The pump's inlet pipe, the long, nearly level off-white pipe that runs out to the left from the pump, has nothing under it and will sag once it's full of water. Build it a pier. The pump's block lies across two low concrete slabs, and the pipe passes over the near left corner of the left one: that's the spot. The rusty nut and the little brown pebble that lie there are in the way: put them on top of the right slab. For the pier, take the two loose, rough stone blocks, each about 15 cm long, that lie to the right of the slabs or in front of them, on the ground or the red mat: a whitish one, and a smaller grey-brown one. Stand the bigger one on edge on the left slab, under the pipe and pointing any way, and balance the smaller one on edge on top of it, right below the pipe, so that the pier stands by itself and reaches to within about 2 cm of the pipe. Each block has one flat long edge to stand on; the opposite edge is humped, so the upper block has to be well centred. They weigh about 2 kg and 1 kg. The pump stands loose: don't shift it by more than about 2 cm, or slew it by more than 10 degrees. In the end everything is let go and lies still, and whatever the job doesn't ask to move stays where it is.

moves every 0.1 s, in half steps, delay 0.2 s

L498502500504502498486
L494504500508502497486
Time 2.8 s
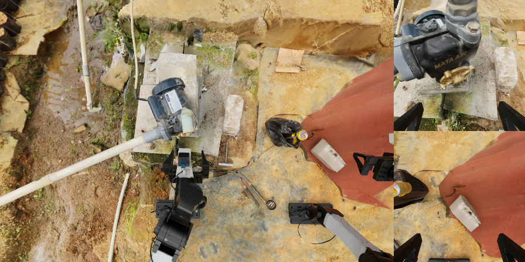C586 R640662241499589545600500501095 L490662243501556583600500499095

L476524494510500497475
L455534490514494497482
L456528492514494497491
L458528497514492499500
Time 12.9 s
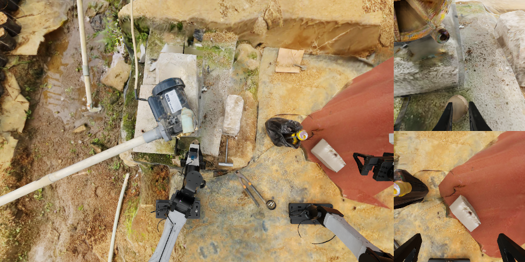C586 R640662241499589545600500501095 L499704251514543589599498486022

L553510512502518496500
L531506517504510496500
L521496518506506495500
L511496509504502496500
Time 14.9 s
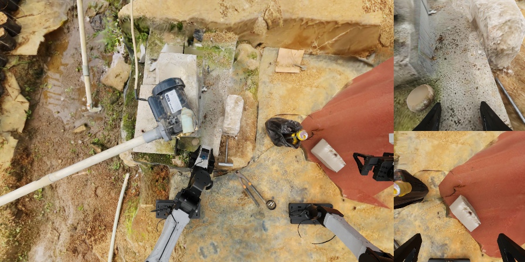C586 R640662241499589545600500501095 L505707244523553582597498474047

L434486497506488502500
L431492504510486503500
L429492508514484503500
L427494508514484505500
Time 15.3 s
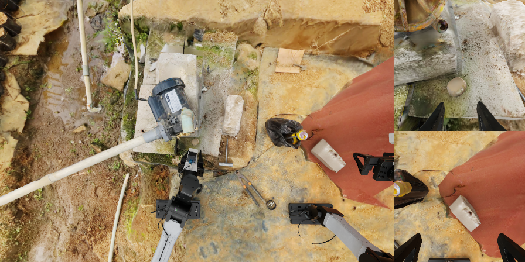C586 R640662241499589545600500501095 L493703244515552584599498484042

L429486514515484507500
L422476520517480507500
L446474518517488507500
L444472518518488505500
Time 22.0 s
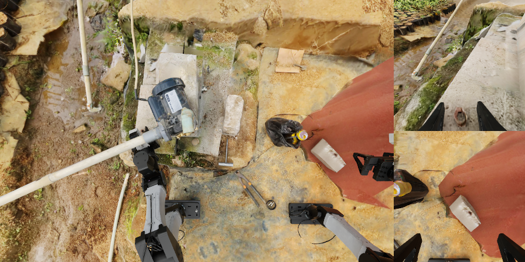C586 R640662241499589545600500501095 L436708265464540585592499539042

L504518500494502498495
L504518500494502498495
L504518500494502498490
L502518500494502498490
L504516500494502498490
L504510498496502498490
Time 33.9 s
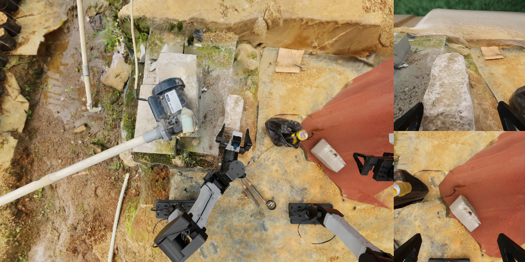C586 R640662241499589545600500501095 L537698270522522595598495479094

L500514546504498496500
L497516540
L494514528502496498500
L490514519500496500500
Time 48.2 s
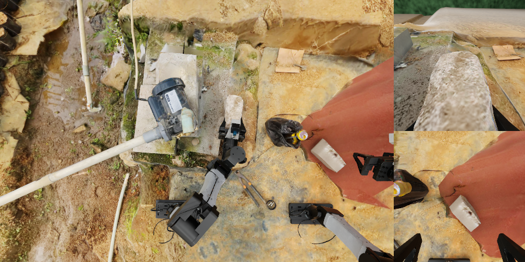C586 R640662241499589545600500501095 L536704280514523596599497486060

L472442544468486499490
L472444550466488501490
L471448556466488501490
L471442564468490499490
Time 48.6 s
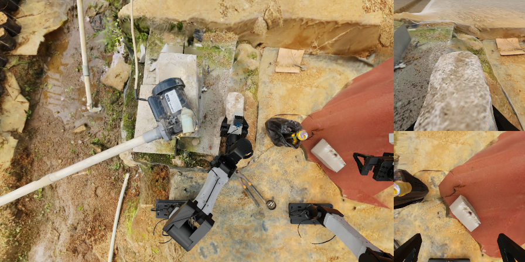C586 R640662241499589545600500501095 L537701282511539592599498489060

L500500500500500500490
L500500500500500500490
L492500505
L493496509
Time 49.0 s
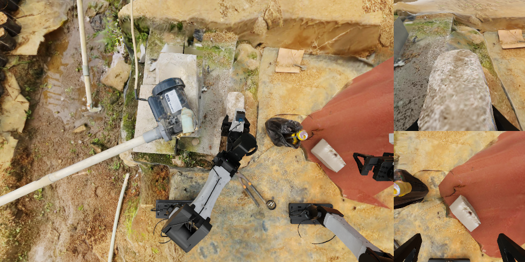C586 R640662241499589545600500501095 L537701281510544589599500489060

L500498506
L500498506
L495494508502498498490
L491490509504496498490
L487494513498494498490
L483496517492492499490
L482496523480492500490
L482498529468494503490
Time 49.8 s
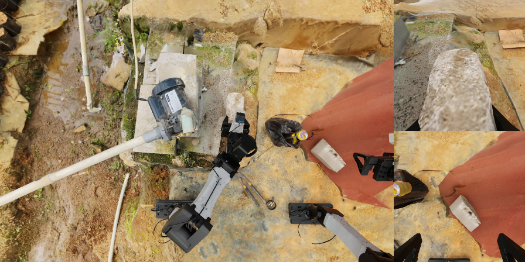C586 R640662241499589545600500501095 L537701282510545589599500489060

L481490533464494503490
L481486535462494503490
L481486539462494501490
L479486540462494501490
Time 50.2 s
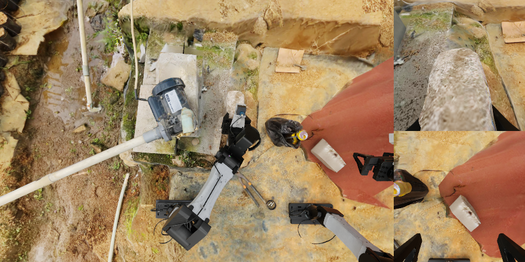C586 R640662241499589545600500501095 L537699284508561579599500489060

L477492538462494501490
L473498538460492503490
L478494544466492499490
L484490549470492498490
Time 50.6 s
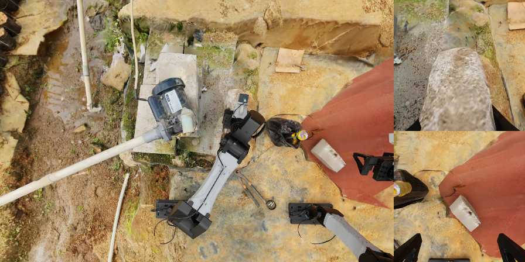C586 R640662241499589545600500501095 L537696287508577563599501487060

L490488553484492495490
L495484556497492492490
L494486552507492493490
L494490548511492493490
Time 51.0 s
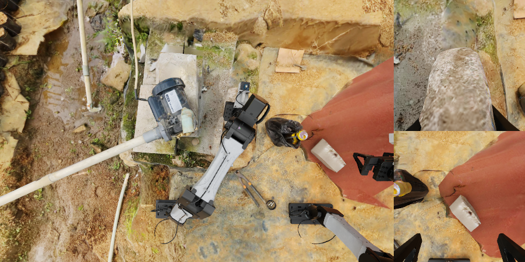C586 R640662241499589545600500501095 L537694289507586551599500487060

L494490548513492491490
L494490548513492491490
L494490548513492491490
L494490548515492493490
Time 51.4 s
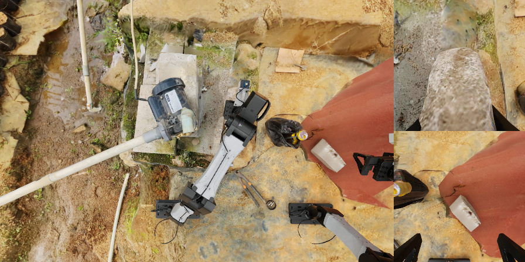C586 R640662241499589545600500501095 L537693290507587549599499487060

L494490548515492493490
L496490548515492493490
L496490548515492493490
L496490548515492493490
L494490548515492493490
L494490548515492493490
L494490548515492493490
L494490548515492493490
L496490546515492493490
L494490548515492493490
L494490548515492493490
L496490548515492493490
L496490548515492493490
L494490548515492493490
L494490548515492493490
L500500500500500500490
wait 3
L498490506504498502490
L497480508507496507490
L502470498505496506490
L507458491503498508490
L510434473506508502490
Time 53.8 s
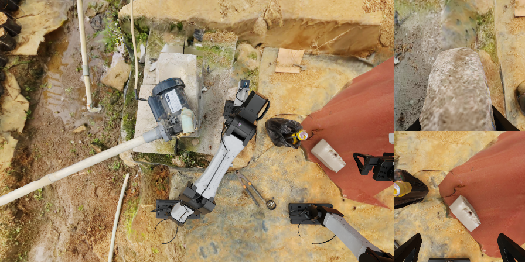C586 R640662241499589545600500501095 L537693290507587548599500487060

L516410453508518497490
L527394444515532489490
L534374447528542482490
L536360431528550478490
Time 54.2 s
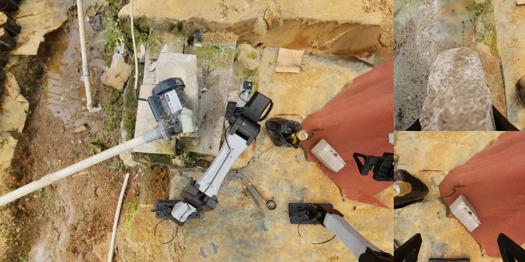C586 R640662241499589545600500501095 L539695286505590543598503481060

L533362438526542476490
L532362456526530476490
L534356455530532474490
L518358473534522477490
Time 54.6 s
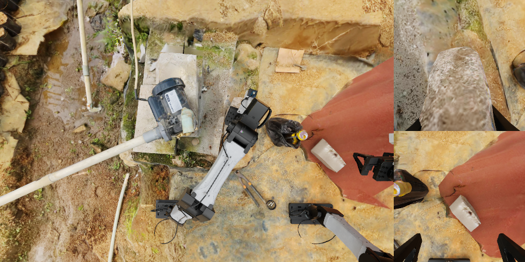C586 R640662241499589545600500501095 L542694278515591538593500463060

L507358483534514477490
L500358498536506477490
L499352482536518475490
L499356482534516477490
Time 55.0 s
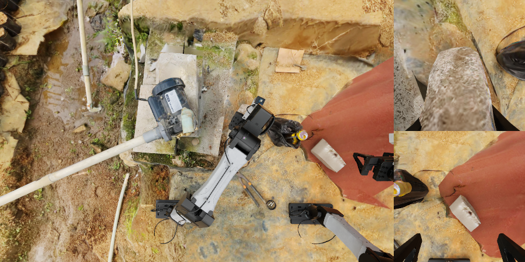C586 R640662241499589545600500501095 L545693273521591535589498454060

L501358486534512477490
L506352470534522473490
L506358476534518473490
L503358458532530473490
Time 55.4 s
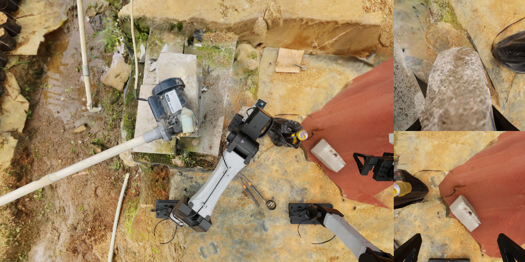C586 R640662241499589545600500501095 L545691270523591535585498448060

L504358446533540469490
L505364458533534469490
L500372448531538468490
L495378443531540470490
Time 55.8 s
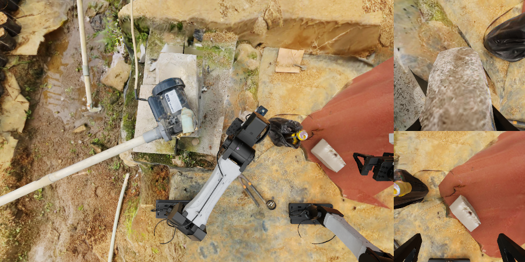C586 R640662241499589545600500501095 L543688262530590531577496436060

L488390431526544472490
L485396416522548474490
L493398433520540472490
L496404425520544472490
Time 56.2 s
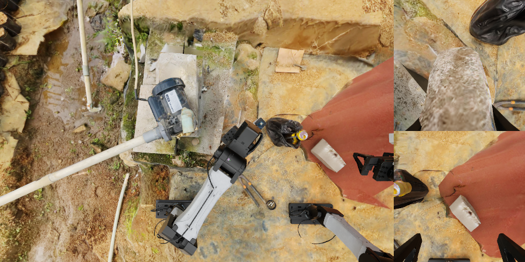C586 R640662241499589545600500501095 L539686253536590526565496424060

L498410422518546471490
L503416434516538471490
L504416432514538471490
L505418436514536471490
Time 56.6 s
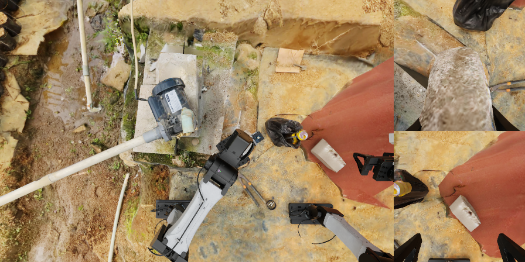C586 R640662241499589545600500501095 L536684246540589521553496415060

L505420438515536469490
L507424444512530471490
L508426447510528471490
L512428451510526471490
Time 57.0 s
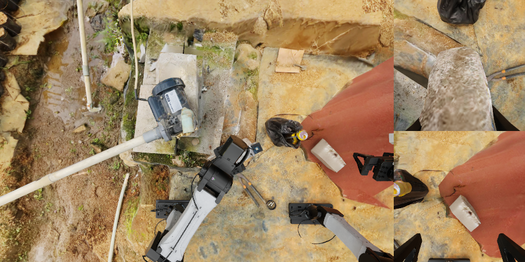C586 R640662241499589545600500501095 L533682239543589516540498408060

L514430453510524471490
L512432453508522471490
L512432453508522471490
L515434459506518470490
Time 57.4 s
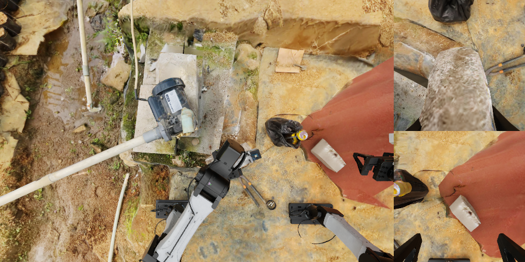C586 R640662241499589545600500501095 L532681236544589515533499406060

L513434461508518473490
L511434461508518473490
L513434463508516473490
L515436465506514472490
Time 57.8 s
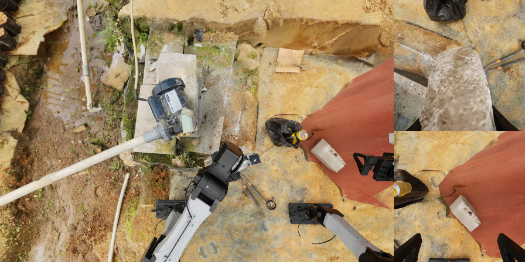C586 R640662241499589545600500501095 L531681234544589514529501404060

L517438469506512470490
L518440471504510470490
L520440472504510470490
L522438474504510470490
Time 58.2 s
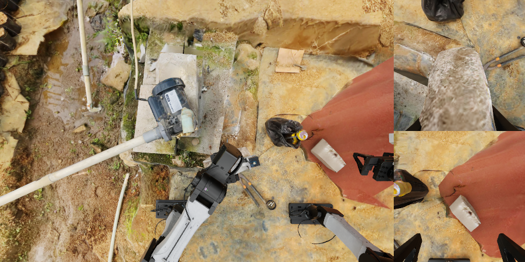C586 R640662241499589545600500501095 L530680233544589514527502404060

L522436474504510470490
L522436474504510470490
L522436474504510470490
L522436474504510470490
L522436474504510470490
L522440474504510472490
L524450478502508474490
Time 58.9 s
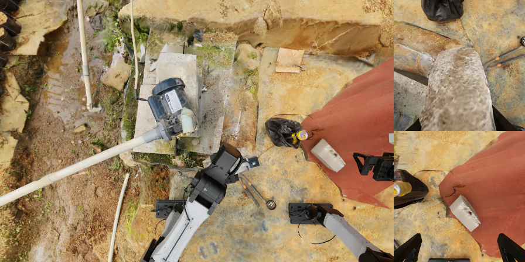C586 R640662241499589545600500501095 L530679232545588515527502404060

L523464484500508480490
L525476492499506484490
L524480496499506486490
L524480498499506484490
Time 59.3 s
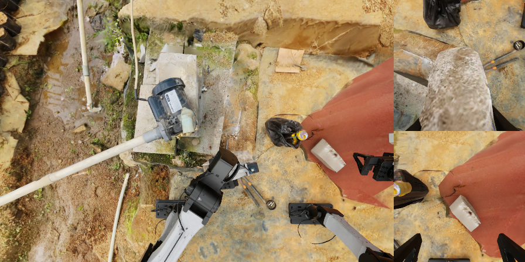C586 R640662241499589545600500501095 L530675230550585516526503403060

L524480498499506484490
L524478498499506484490
L524480498499506484490
L524480498499506484490
L524480498499506484490
L524480498499506484490
L524478498499506484490
L524480498499506486490
L520482500501504488490
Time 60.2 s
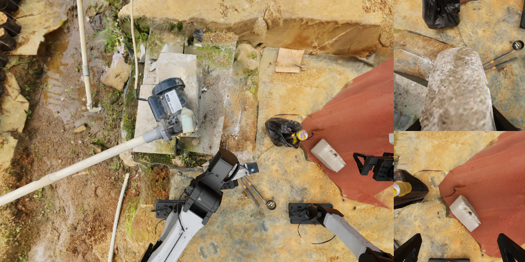C586 R640662241499589545600500501095 L530675230550585515525502403060

L518482503501504488490
L518482503503504490490
L518482503503504490490
L518482503503504490490
L518482503503504490490
L518482503503504490490
L518482503503504490490
L516484503503502490490
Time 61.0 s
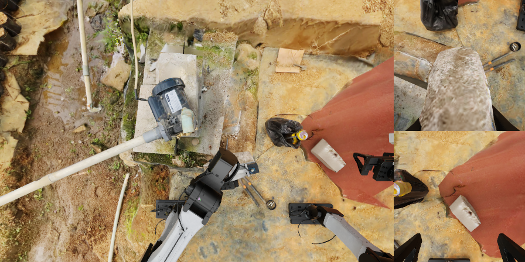C586 R640662241499589545600500501095 L530675229552584514525500403060

L514488505503502492490
L510492505
L508494503
L508494503
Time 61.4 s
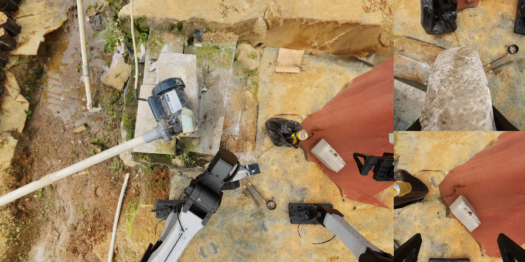C586 R640662241499589545600500501095 L531673229554583513524500403060

L508494503
L508494503
L508494503
L508494505
L506494502
L506496502
L504496502
L504496502
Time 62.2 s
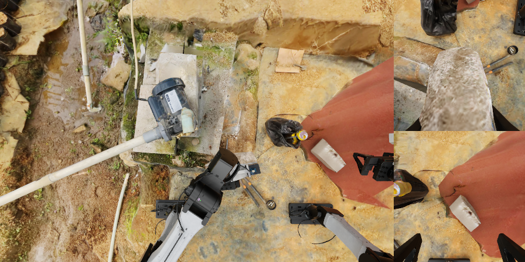C586 R640662241499589545600500501095 L532673229555583514524500403060

L506496502
L504496502
L504496502
L506496502
L504496502
L504496502
L504496502
R499504508506488498500 L500492502500496494490
R499506516510474497500 L494490502501492490490
R503518512510468495500 L469490491499482486490
R507522509510468495500 L443494481497474482490
R508522503510470495500 L420508469493468483490
R506518502510472495500 L413524461487464487490
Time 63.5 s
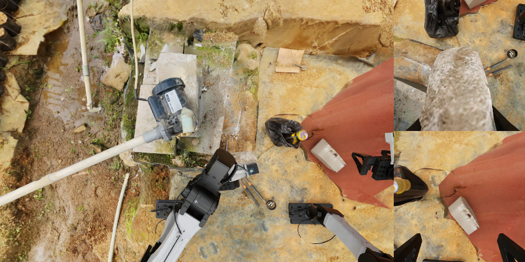C586 R640665242497589546600499509095 L530671229558579517528500404060

R504512502510474497500 L433534464483470491490
R504518502510474495500 L437540467481470490490
R506524498508472495500 L436542471481468486490
R504518498508478497500 L454538478485476489490
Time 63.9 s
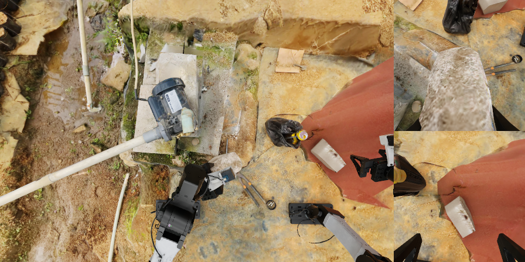C586 R643669241493588547598496521095 L515669224559575531547499412060

R506520498508476497500 L449536482489472489490
R506524498508474497500 L449536486489472487490
R508534495508470495500 L438540493491464485490
R508536495508470495500 L430542498491460487490
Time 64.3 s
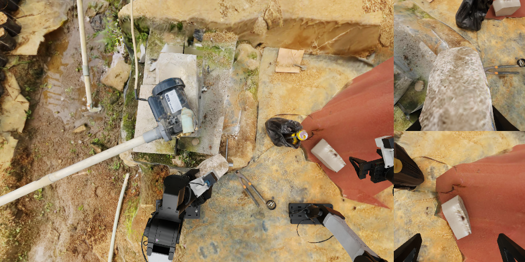C586 R645674240490588547595494530095 L504670221557571541562496422060

R508536495510468495500 L431540504493462487490
R506534495510468495500 L437538509495466486490
R506534495510468495500 L436530519503470488490
R504534494510468495500 L436522527509472491490
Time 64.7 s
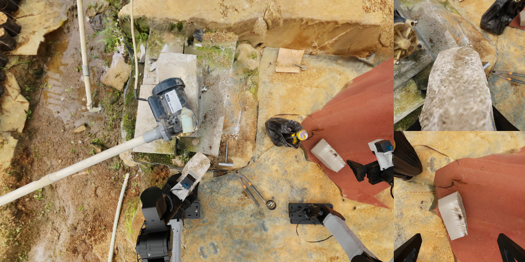C586 R647682238487588546591492541095 L489673221543568559582496443060

R502524496510474495500 L456516526509484491490
R500524496510474497500 L453512532515486493490
R500524494510474497500 L445508540523486494490
R500522494508478497500 L447508540523488494490
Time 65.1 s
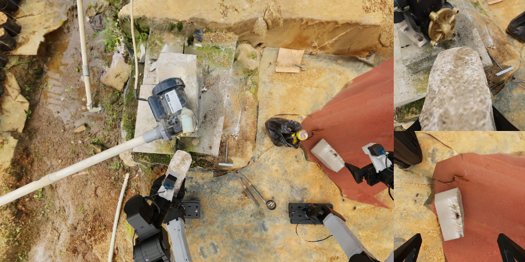C586 R649687237484588546585488551095 L478674222529566569592500461060

R499524492508478499500 L436504547526490498490
R498524494508478499500 L431498553530494500490
R501528490508480499500 L429494554534496499490
R499530490508480499500 L421494558538496501490
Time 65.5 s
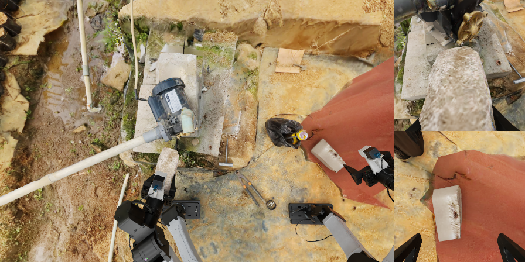C586 R651691236483587546581486557095 L469674224519561577596504474060

R499530492508480499500 L417494559542498501490
R499528492508480499500 L419492558544502504490
R501530492508480499500 L417494557548506502490
R501536490506482500500 L417494557552510502490
